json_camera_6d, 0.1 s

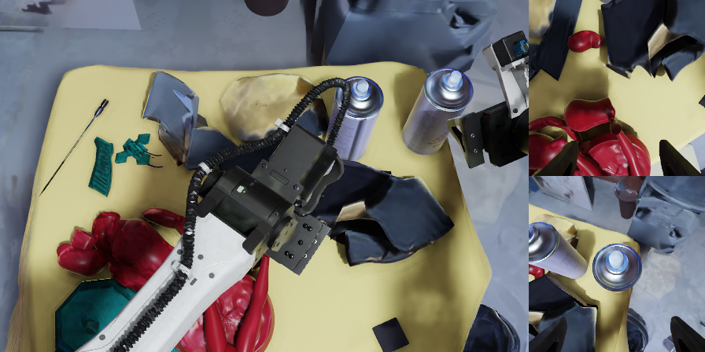R 289 -83 838, -28 -31 91, 91 -37 16, 93. L 21 67 830, 14 14 98, 82 54 -19, 71. Camera 953, 0 -37 -93
{"right": {"position": [0.289, -0.083, 0.838], "rotation": [-0.291, -0.876, -0.385, 0.914, -0.373, 0.157], "gripper": 0.093}, "left": {"position": [0.021, 0.067, 0.830], "rotation": [0.559, -0.828, 0.039, 0.817, 0.542, -0.195], "gripper": 0.071}}

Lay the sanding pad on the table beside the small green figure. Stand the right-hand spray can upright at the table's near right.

{"right": {"position": [0.289, -0.083, 0.838], "rotation": [-0.293, -0.875, -0.385, 0.914, -0.374, 0.156], "gripper": 0.094}, "left": {"position": [0.089, 0.111, 0.815], "rotation": [0.733, -0.680, 0.022, 0.660, 0.702, -0.266], "gripper": 0.072}}
